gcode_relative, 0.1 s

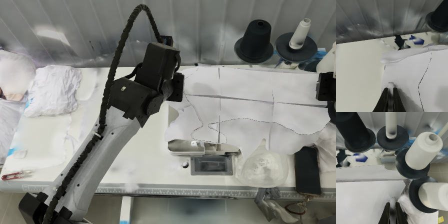R 413 -342 282, 70 -3 -72, -4 -100 0, 9. L 410 60 302, 70 -12 -70, -15 -99 2, 9. Camera -7 -1 866, 50 9 -86, 4 -100 -8

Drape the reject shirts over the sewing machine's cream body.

T1 G91 G1 X0.0 Y0.0 Z0.0 A0.0 B0.0 C0.0 S0.0
T2 G91 G1 X-0.2 Y-0.6 Z0.5 A0.1 B0.0 C-0.2 S0.0
